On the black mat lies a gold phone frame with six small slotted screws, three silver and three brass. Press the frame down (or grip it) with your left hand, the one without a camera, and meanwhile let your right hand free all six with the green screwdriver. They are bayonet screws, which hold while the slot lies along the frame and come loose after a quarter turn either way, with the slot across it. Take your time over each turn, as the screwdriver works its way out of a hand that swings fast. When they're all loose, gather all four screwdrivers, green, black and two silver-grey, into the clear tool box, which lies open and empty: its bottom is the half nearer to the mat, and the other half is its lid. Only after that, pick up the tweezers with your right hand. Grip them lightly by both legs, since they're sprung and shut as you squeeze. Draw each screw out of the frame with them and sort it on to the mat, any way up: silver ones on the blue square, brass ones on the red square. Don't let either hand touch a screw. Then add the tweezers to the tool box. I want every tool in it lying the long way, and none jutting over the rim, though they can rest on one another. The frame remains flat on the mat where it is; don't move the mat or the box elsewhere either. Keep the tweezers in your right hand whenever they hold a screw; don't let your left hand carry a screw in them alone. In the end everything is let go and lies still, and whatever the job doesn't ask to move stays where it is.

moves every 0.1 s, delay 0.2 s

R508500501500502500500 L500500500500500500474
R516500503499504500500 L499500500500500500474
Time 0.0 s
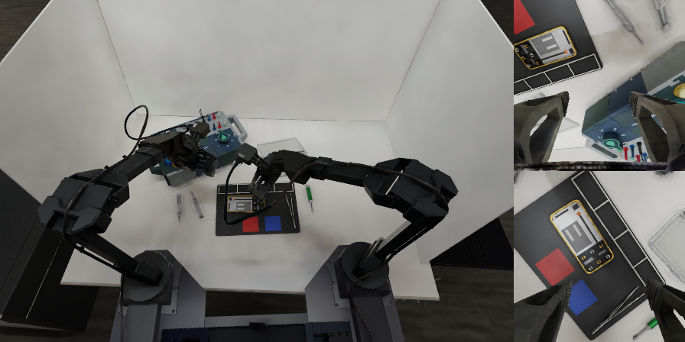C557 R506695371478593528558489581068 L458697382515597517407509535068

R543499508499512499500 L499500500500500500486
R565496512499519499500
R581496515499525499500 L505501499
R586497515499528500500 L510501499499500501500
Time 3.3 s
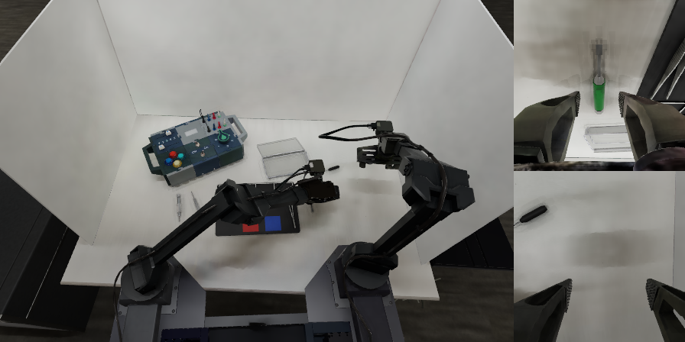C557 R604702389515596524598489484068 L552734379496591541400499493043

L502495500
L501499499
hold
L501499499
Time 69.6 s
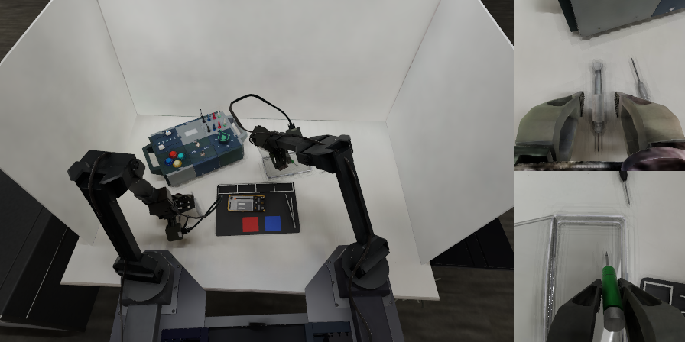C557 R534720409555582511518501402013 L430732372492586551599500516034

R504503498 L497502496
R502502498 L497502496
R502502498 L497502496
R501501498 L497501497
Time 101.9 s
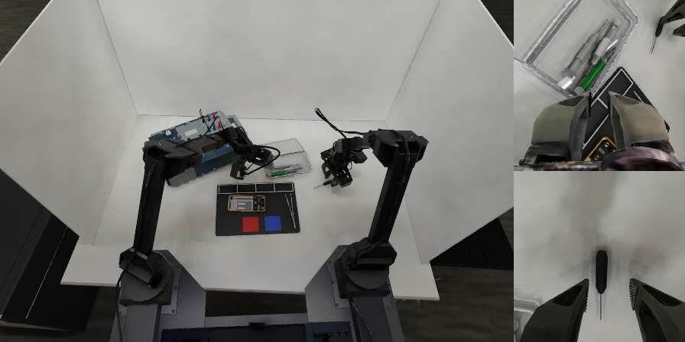C557 R573734393500600499538499407035 L514721402557582499568452445017

L471492477463455495500
L471493477462455495500
L471493476462455495500
L470494476461454495500
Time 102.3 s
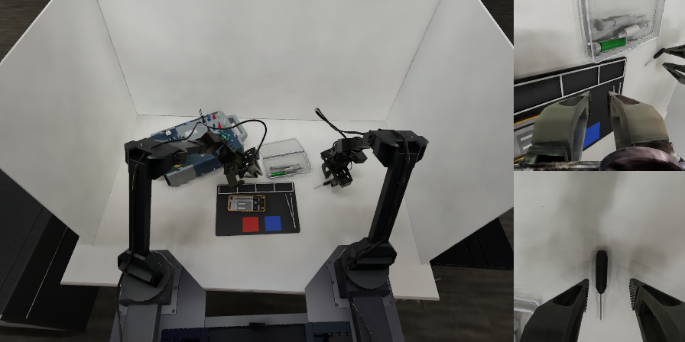C557 R573734393500600499538499407035 L504720392565576496576437515017

L470495476461454495500
L470495477460453494500
L470496476460453494500
L474504480465458494500
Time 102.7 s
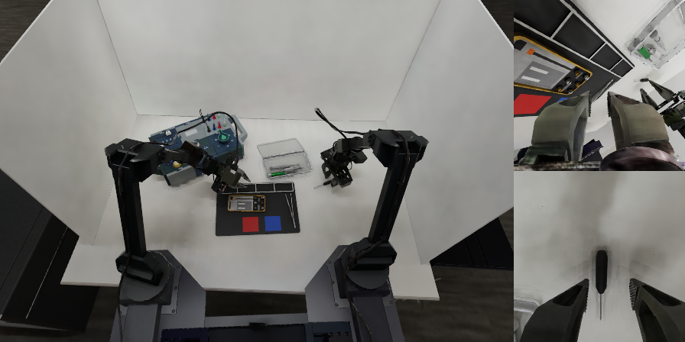C557 R573734393500600499538499407035 L493720383571570500543457579017

L477512482469464494500
L486524488481478496500
L493535493490489498500
L498531496495496499500
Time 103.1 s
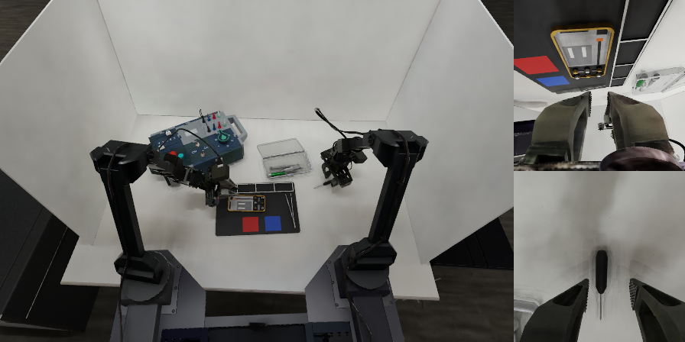C557 R573734393500600499538499407035 L484722377575565508496492600017

L499521497497498499500
L500510499
L501505500
L501502501
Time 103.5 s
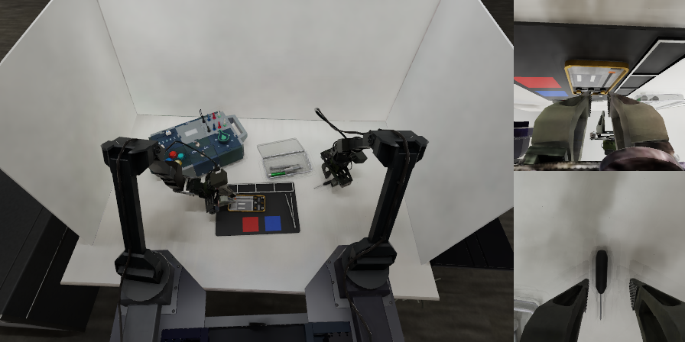C557 R573734393500600499538499407035 L483731375576565509490498599017

L501502500
hold
hold
hold
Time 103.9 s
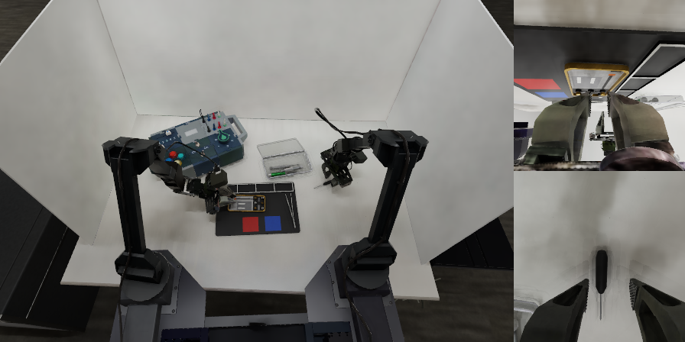C557 R573734393500600499538499407035 L483731375576565509489499599017

hold
hold
hold
R499503501
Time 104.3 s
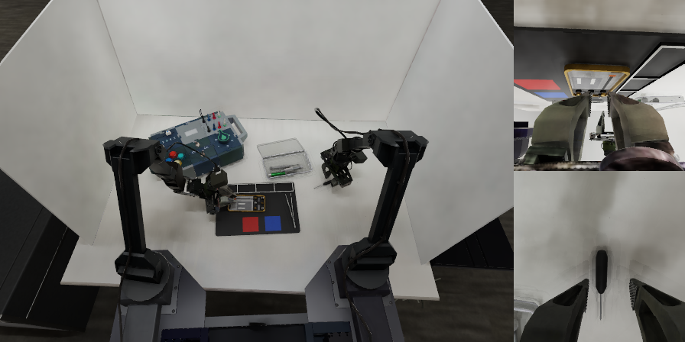C557 R573734393500600499538499407035 L483732375576564509489499599017

R499506502
R499508503
R499510502
R499510503
R498510504
R498510504
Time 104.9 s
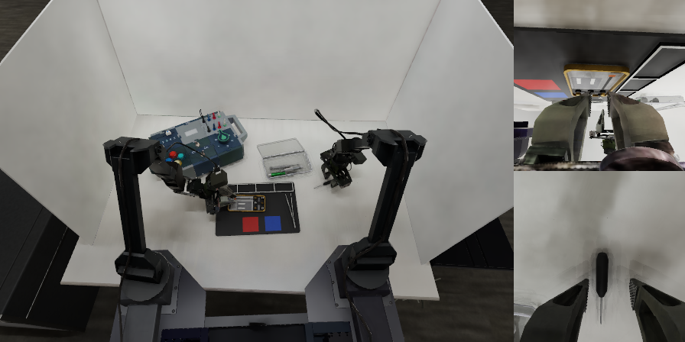C557 R573735393500600499538499407035 L483732375576564509489499599017

R499509504
R499508503
R499508502
R499507502
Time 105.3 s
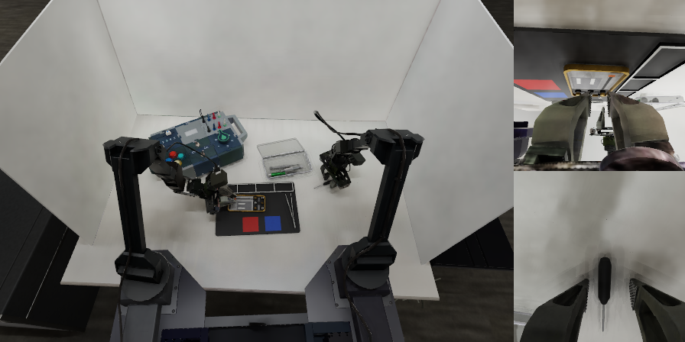C557 R573738394500600499537499407035 L483732375576564509489499599017

R499504503
R500500500
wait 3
R500501500500500500464
R500501500500500500464
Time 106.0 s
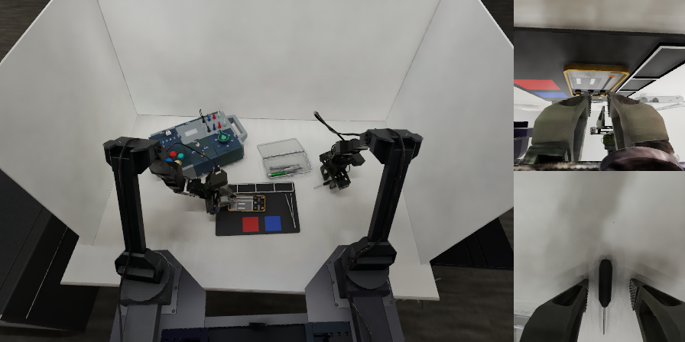C557 R573738394500600499537499407036 L483732375576564509489499599017

R499501500500500500479
R500500500500500500491
R500501500500500500491
R499500500500500500491
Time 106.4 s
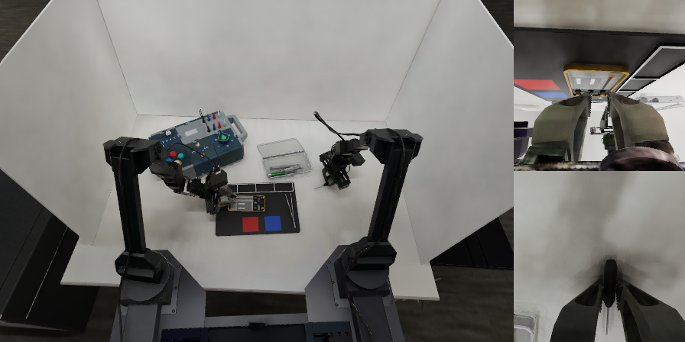C557 R573738394500600499537499407010 L483732375576564509489499599017

R500495500
R500490500
R500470501
R499453502
R487455511500502500491
R475466520500503500491
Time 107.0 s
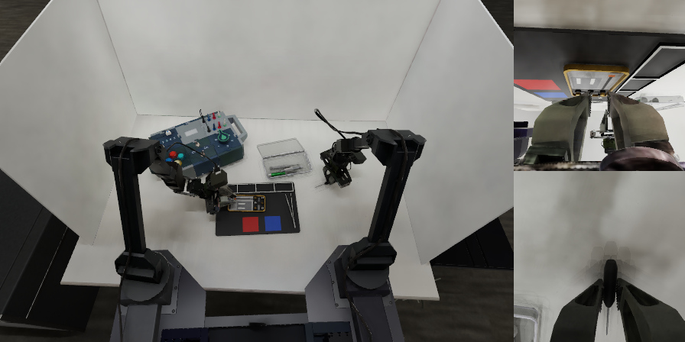C557 R573733394500600498537498407010 L483732375576564509489499599017

R455481538500506500491
R442489550501510500491
R439500550501511500491
R443504547501511500491
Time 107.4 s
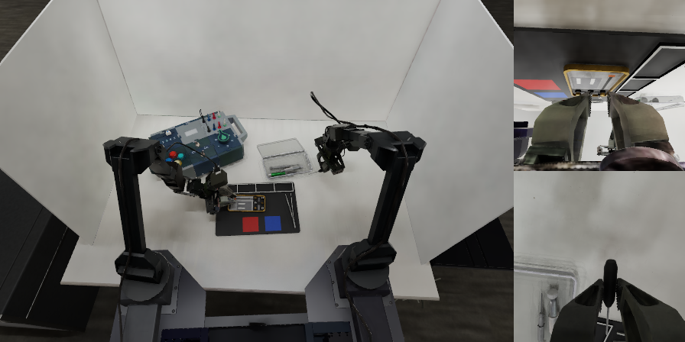C557 R563723402501600498530498405010 L483732375576564509489499599017

R463516532501507500491
R481526518501503501491
R494523509
R499515506
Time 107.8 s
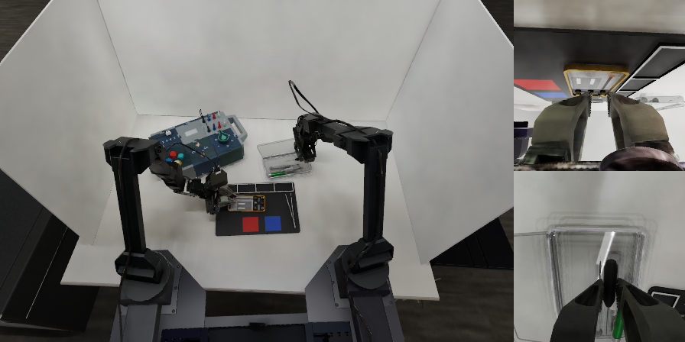C557 R545726414501600498519498402010 L483732375576564509489499599017

R501506505
R501501504
R501499504
R501499504
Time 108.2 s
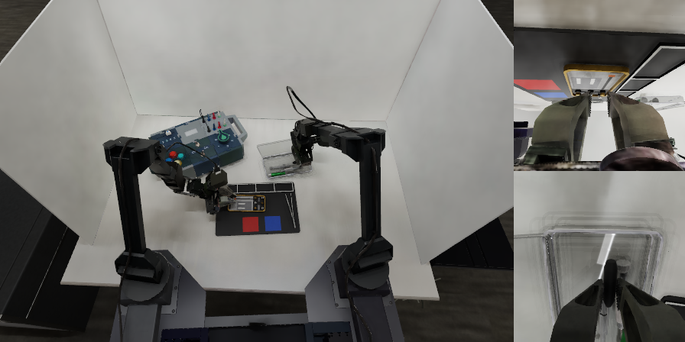C557 R544732415500600499519499402010 L483732375576564509489499599017

R501499504
R501499504
R501499503
R501499502
hold
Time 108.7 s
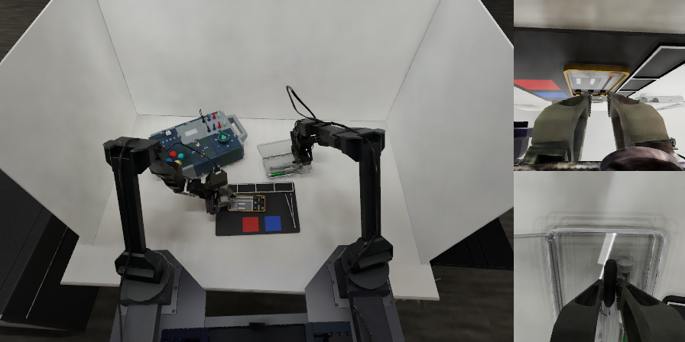C557 R544732416500600499519499402010 L483732375576564509489499599017

hold
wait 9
R500503501
R500506501
R500506502
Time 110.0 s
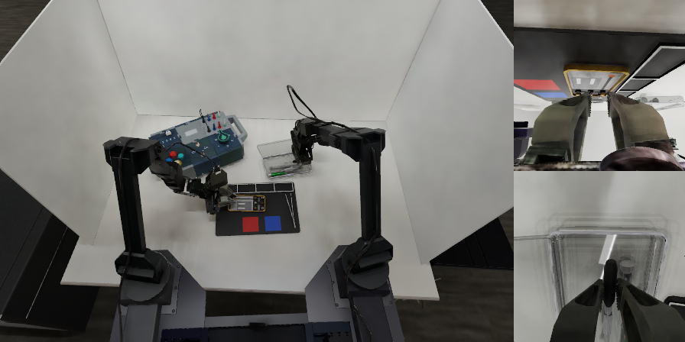C557 R544732416500600499518499402010 L483732375576564509489499599017

R500507503
R501507504
R501506503
R501506502
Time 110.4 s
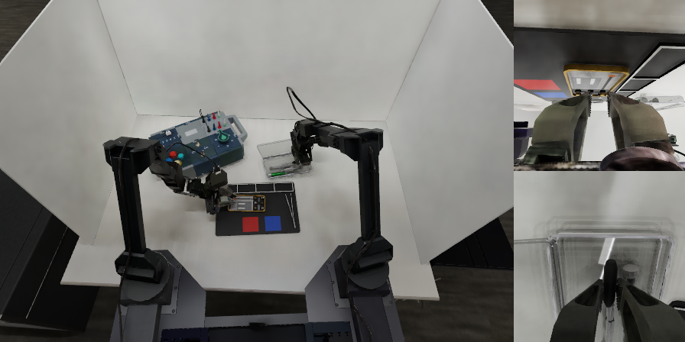C557 R544734417500600499518499402010 L483732375576564509489499599017

R500506501
R500506501
R500500500
R500500500
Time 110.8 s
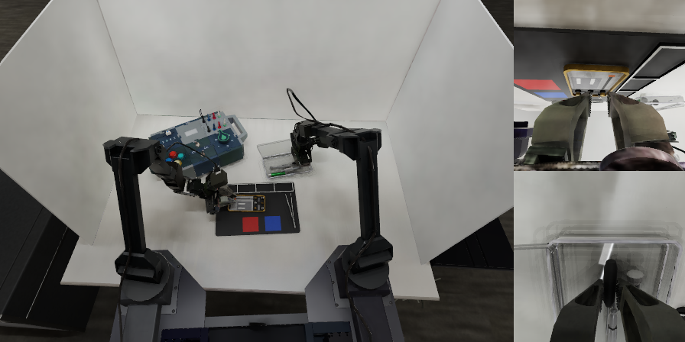C557 R544736417500600499518499402010 L483732375576564509489499599017

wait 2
R500500499500500500514
R500500499500500500508
R500500499500500500505
hold
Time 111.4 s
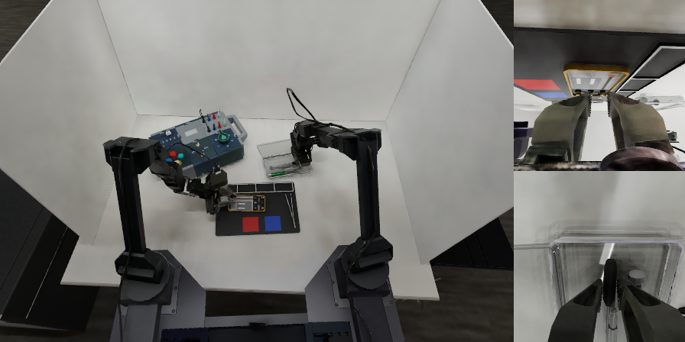C557 R544736418500600499518499402015 L483732375576564509489499599017

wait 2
R500495499
R500491499
R500472499
R500453500
